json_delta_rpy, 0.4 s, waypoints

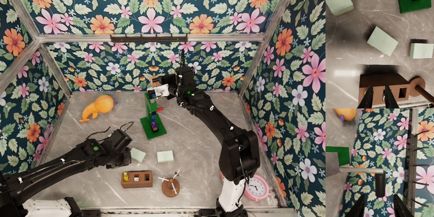R 501 -52 320, 75 56 -34, 33 13 94, 40. L 209 104 133, 33 -20 -92, 12 -96 25, 18. Camera -125 -60 885, 64 0 -77, -1 -100 -1

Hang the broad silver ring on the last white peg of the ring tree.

{"right": {"position": {"x": 0.0, "y": 0.1, "z": -0.2}, "grip": 0.44}, "left": {"position": {"x": 8.0, "y": 51.2, "z": 3.7}, "rotation": {"roll": 16.5, "pitch": -11.8, "yaw": -7.4}, "grip": 0.18}}
